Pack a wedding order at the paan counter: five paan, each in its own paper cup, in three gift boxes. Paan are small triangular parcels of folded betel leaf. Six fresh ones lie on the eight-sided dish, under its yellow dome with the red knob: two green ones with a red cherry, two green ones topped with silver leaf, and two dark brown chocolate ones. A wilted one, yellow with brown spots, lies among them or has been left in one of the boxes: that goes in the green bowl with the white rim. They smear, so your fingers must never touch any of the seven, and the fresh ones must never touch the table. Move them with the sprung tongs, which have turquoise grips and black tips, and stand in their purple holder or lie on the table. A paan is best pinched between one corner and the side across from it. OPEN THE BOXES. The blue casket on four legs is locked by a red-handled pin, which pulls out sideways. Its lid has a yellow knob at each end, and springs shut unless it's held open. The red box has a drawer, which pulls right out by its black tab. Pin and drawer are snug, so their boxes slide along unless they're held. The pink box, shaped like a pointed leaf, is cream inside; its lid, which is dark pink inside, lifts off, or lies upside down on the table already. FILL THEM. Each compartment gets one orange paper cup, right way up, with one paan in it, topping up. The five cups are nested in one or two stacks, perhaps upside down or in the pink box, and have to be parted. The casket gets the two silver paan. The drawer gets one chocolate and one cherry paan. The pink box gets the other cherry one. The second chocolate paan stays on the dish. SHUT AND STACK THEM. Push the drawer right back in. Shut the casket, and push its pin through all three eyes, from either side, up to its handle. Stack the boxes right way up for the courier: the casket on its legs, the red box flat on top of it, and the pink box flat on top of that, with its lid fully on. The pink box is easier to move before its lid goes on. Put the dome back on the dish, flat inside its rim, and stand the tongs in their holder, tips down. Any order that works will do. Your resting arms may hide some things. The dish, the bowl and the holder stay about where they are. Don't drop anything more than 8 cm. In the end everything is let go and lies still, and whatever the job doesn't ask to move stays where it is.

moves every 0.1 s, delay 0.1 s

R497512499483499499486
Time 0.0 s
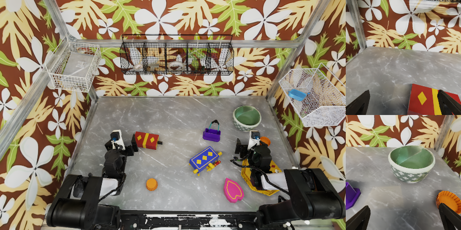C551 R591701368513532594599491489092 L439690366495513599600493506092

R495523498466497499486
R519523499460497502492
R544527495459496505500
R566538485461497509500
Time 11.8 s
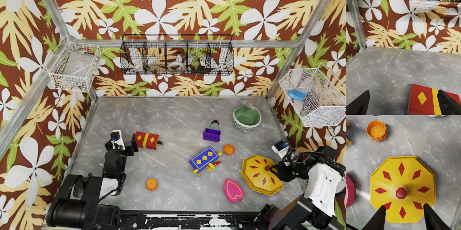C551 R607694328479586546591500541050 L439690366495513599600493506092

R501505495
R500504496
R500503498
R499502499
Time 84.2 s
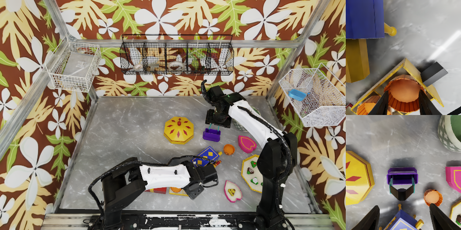C551 R551687381509595529597498477066 L518719314508598519564510423040

L500500500500500501495
L500499500500500500495
L500499500500500500495
L500500500500500500495
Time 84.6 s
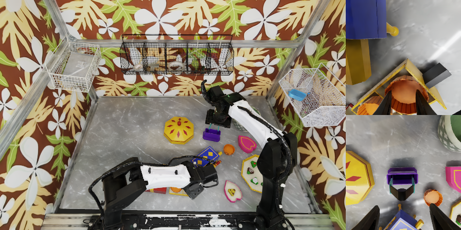C551 R551687381509595529597498477066 L518719314507598520564511424033

L500500500500500500495
L500500500500500500495
L500500500500500500495
hold
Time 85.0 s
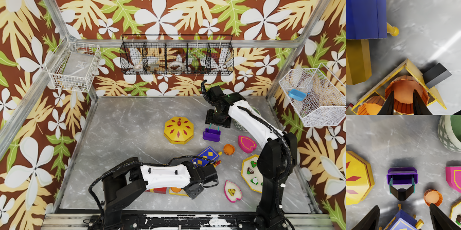C551 R551687381509595529597498477066 L518719314507598520564511424025

hold
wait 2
R499511506501500501500 L502493501501500498500
R498522513502499502500 L504486501501500496500
R498530515 L504484502502500495500
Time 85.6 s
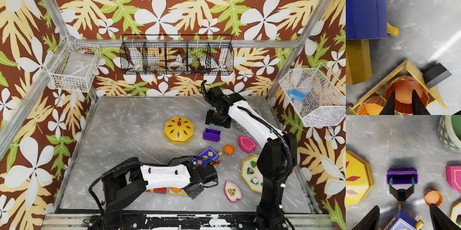C551 R551689380509595529597498477066 L518719314507598520564511424023

R499531518502499502500 L505483502502500494500
R499526518503500502500 L502481501502500495500
R499520517504500502500 L499481500501500497500
R499518514503499501500 L500475500500500500500
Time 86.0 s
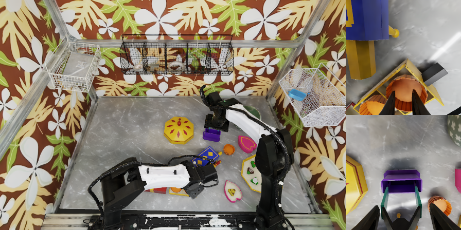C551 R552699382509596527597498477066 L518718315509598520564510424023

R501518512 L504468501499500502500
R500513511 L505471502
R501507509 L502482500
R499501509 L494496497
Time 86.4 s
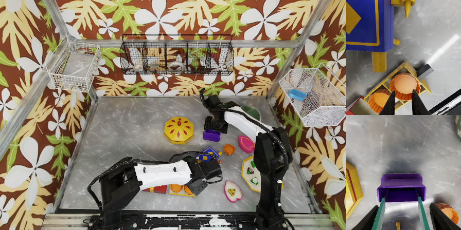C551 R552705384509596527597498477066 L522710316510597521565510424023

R499499507 L492499496499500503500
R499499506502500501475 L496498497
R500499506501500501475 L497498498
R500500505501500500487 L498498499
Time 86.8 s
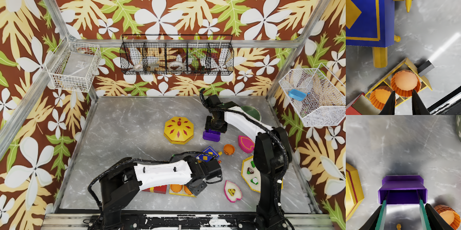C551 R552705385508596528597498478049 L520710315507598520564511424023

R500500504 L499498500
R499500504 L499498500
R499500503 L500498501
R499500503 L500498501
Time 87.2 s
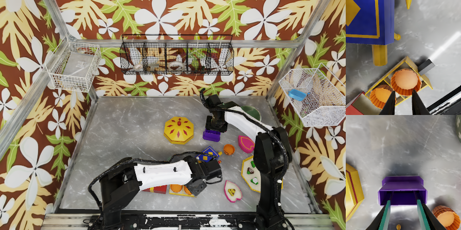C551 R552705385508596528597498478043 L520710315507598520564511424023

R500500502
L500498501
hold
hold
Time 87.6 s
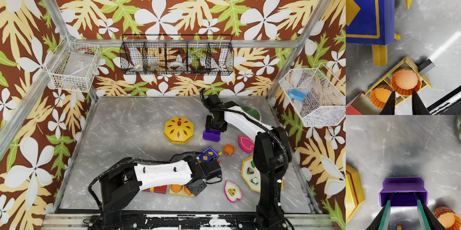C551 R552705386508595529597499478042 L520710315507598520564511424023

hold
hold
hold
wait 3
R500493500 L501481504511507497511
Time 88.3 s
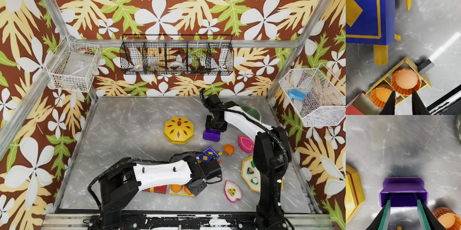C551 R552705386508595529597499478042 L520709315507598520564511424023

R500487500501500501500 L502461508522514495511
R500483499 L505451510531519493506
R501478496 L510450512536521493500
R502476495500500500500 L510468515541518495500
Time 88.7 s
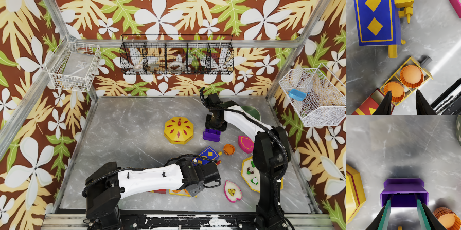C551 R551704386508595529597499478042 L519698315516592537555522420034

R503476493 L510484517545516497500
R503472492499500500500 L510507517548512496500
R503469491498500499500 L513519518549509493500
R502467494 L516522516540505490500
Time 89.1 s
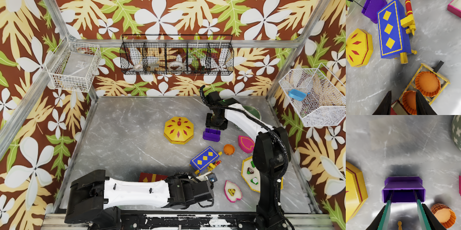C551 R552700386508596528597498478042 L518699317526571566539554426034

R501472495498499499500 L520518513530503487500
R503471480498491499500 L524502510519501486500
R505467465499484500500 L521491507511500487500
R509467443500476500500 L518485505507499489500
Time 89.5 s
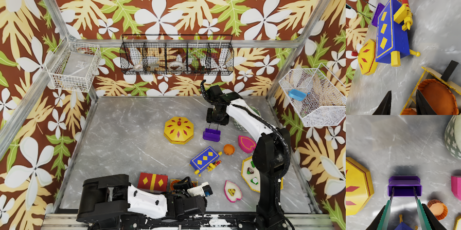C551 R551693386508596528598498481042 L518709319532550580536572440034

R510460428502470502500 L513491502504500493500
R510465419503465503500 L509496501503500496500
R509475418503462503500 L508498500502500497500
R509491415501460502500 L506500500
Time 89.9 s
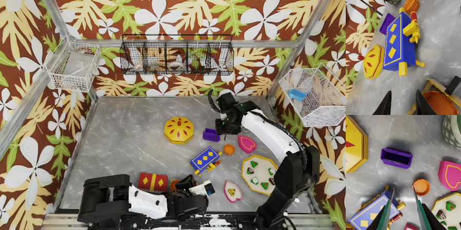C551 R557685364501596528600497508042 L521705320535545582542571444034

R509499414500459502500 L504501500
R508505414500458502500 L503500500
R508508414500458502500 L502499500
R507518416499460502500
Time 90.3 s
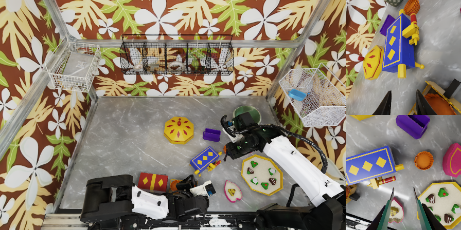C551 R562685338490596527590497543042 L522706320536543583542571444034

R507527418499461502500
R505528434498469501500
R503525450498477502500
R498514471498486502500
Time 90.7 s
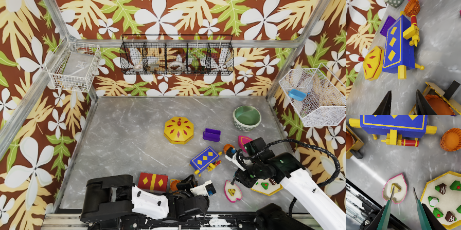C551 R566692316482596523571496570042 L522705320536543583543571444034

R497508482498492502500
R496503488498495502500
R497502490498496503500
R497502490498497503500
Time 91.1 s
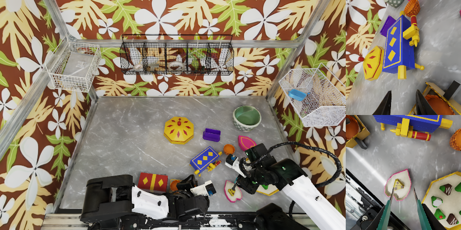C551 R566694313481596522566496575042 L522705320536543583543571444034

R497502490498497503500
R498503491498498502500
R499502493
R499501496
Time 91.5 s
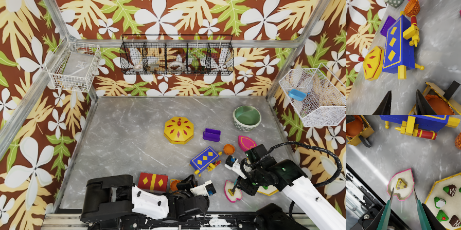C551 R565695311479596520565498576042 L522705320536543583543571444034

R499500498
hold
hold
hold
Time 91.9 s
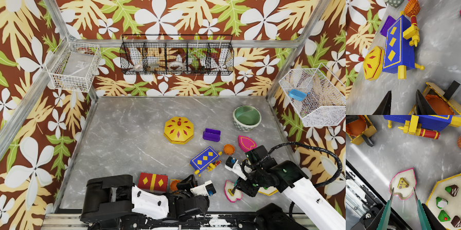C551 R565695310478596520564499577042 L522705320536543583543571444034

hold
R501501502500508500500
R501502503500514500500
R502503503500518500500
R503503505501521500500
R503503507503521500500
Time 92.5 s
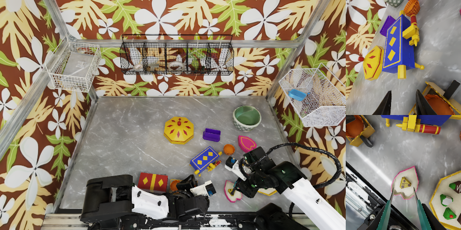C551 R565696309480596519570501571042 L522706320536543583543571444034

R502503508503521499500
R501503509503519499500
R501502511504518500500
R502508510503514500500
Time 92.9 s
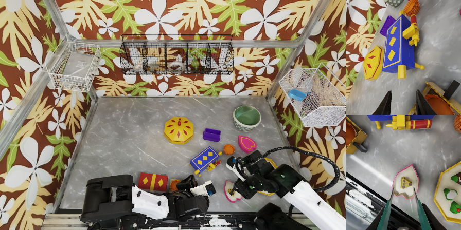C551 R564697308483596522580501559042 L522706320536543583543571444034

R502513508503510499500
R502509507503507499500
R500503508504504500500
R500497510505504500500
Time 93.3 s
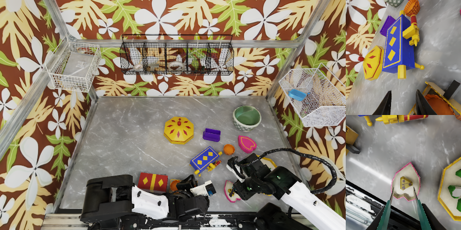C551 R565701308485597522585501553042 L522706320536543583543571444034

R500497510504503500500
R501498509504503500500
R500498508504502500500
R500498507503502500500
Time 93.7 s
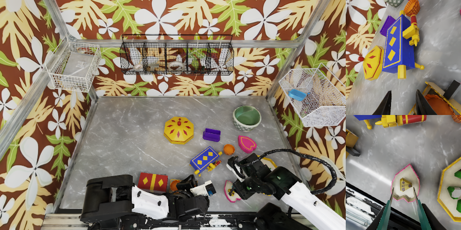C551 R565700309485596524585500552042 L522706320536543583543571444034

R501499505
R501499503
hold
hold
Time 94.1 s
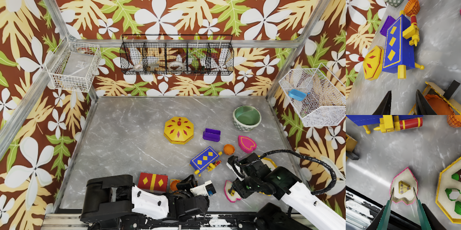C551 R565700310485595526586499552042 L522706320536543583543571444034

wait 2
R500503501
R499506502501500500500
R499510501
R500512500
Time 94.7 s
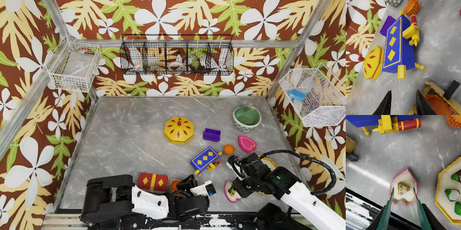C551 R565701311486595526586499551042 L522706320536543583543571444034

R501512500
R501511500500500500500
R501507500
R500503500
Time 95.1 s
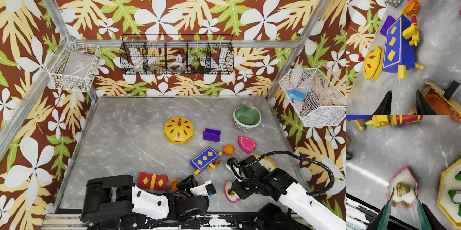C551 R565705310487596526586499550042 L522706320536543583543571444034

hold
hold
hold
hold
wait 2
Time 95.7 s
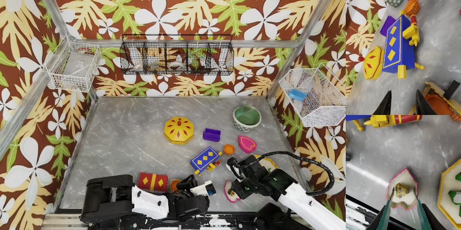C551 R565705311486596526587499550042 L522706320536543583543571444034

hold
hold
R499500500500499500495
R499500500500499500495
R500500500500499500492
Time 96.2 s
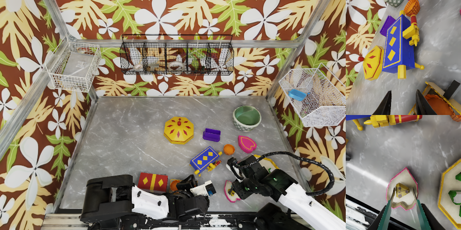C551 R565705311486596526586499550040 L522706320536543583543571444034

R500500500500499500492
R500500500500500500492
R500500500500500500492
R500500500500500500495
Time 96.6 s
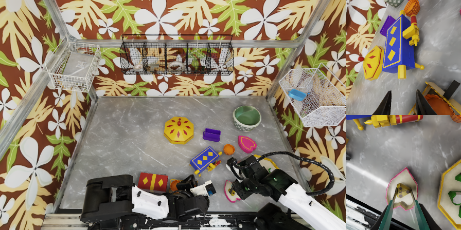C551 R565705311486595526586498551035 L522706320536543583543571444034

R500500500500500500495
R500496500500500500506
R500491500
R501489499
